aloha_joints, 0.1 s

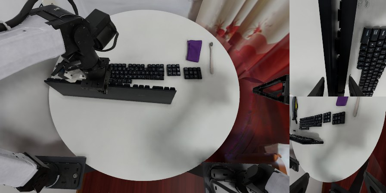R joints -30 74 62 -76 -39 -28, 232 -321 189, 36 53 -77, 9 -84 -54, 91. L joints -30 101 80 -68 3 -117, 279 142 109, 0 -4 -100, 100 -5 0, 37. Camera 62 -7 558, 38 3 -93, 4 -100 -2
[-0.517, 1.771, 1.390, -1.179, 0.047, -2.035, 0.40, -0.530, 1.285, 1.090, -1.331, -0.685, -0.495, 0.99]

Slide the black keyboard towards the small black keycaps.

[-0.436, 1.733, 1.331, -1.174, 0.048, -1.964, 0.41, -0.530, 1.285, 1.090, -1.331, -0.685, -0.495, 1.00]
